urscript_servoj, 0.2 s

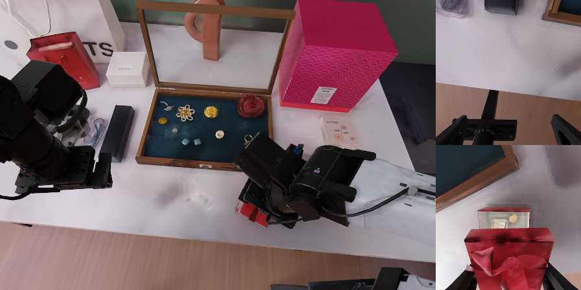R joints 48 83 51 -46 6 78, 200 -118 60, 22 7 -97, -50 -85 -18, 67. L joints -18 82 68 -76 0 -20, 224 238 132, 0 0 -100, 3 -100 0, 94. Camera 55 -1 553, 51 -5 -86, -5 -100 3
servoj([0.8348, 1.4511, 0.8853, -0.8021, 0.1128, 1.3638]) # right
rq_move(74) # right
servoj([-0.3078, 1.4325, 1.1838, -1.3278, 0.0028, -0.3420]) # left
rq_move(1) # left

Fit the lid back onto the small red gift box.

servoj([0.8250, 1.4934, 0.8648, -0.7503, 0.0993, 1.3345]) # right
rq_move(103) # right
